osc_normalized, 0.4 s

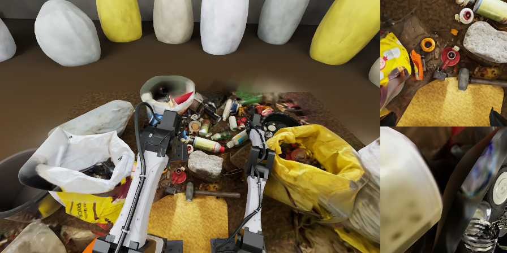R 603 -442 33, 38 -62 -69, 5 -73 69, 26. L 274 114 312, 45 0 -89, 2 -100 1, 92. Camera -99 65 849, 70 -5 -71, -4 -100 3

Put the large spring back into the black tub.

[0.015, -0.014, -0.006, 0.003, -0.011, 0.000, 1.00, 0.000, 0.000, 0.000, 0.000, 0.000, 0.000, -1.00]
